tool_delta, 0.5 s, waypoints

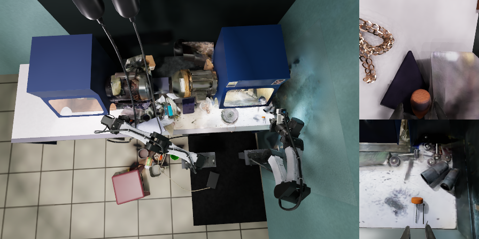R 581 1080 193, -4 77 64, 100 -1 7, 13. L -349 1153 197, -4 94 34, 3 -34 94, 28. Camera 1190, 0 98 18, 100 0 0

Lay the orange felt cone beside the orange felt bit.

R477498521500497502499 L501499509503500500501
